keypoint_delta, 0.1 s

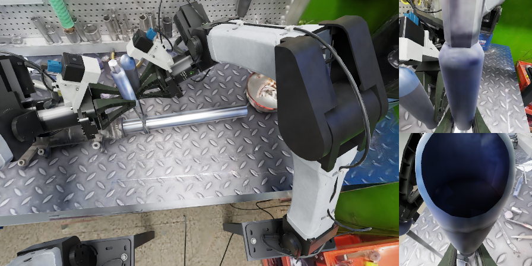R -118 430 276, -88 34 -34, -28 23 93, 22. L -123 374 220, 90 22 38, 41 -8 -91, 21. Camera 552, 4 93 38, 100 -5 0

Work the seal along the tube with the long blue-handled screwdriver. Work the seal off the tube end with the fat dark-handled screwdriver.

R477502501500510513509498472 L488500485484503538498500498
